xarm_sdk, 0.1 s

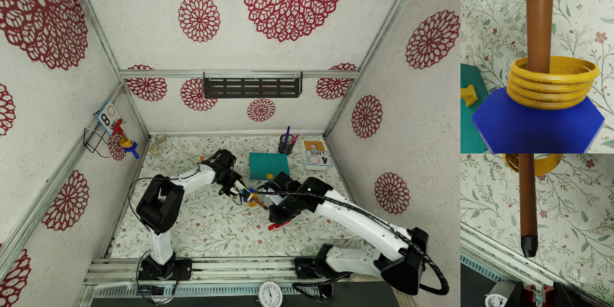R 144 -118 175, 4 24 -97, 43 -88 -20, 25. L 293 -12 109, -5 -67 -74, -67 57 -47, 19. Camera -127 54 885, 64 -1 -77, -1 -100 0
right.set_servo_cartesian([143.6, -118.0, 174.7, -168.3, -8.2, 24.2])
right.set_gripper_position(224)
left.set_servo_cartesian([292.6, -11.7, 109.0, -147.8, -28.8, -147.2])
left.set_gripper_position(172)

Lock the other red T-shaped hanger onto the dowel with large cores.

right.set_servo_cartesian([156.2, -106.9, 191.5, -166.9, -13.3, 24.9])
right.set_gripper_position(87)
left.set_servo_cartesian([292.6, -11.5, 108.8, -147.8, -28.9, -147.2])
left.set_gripper_position(0)
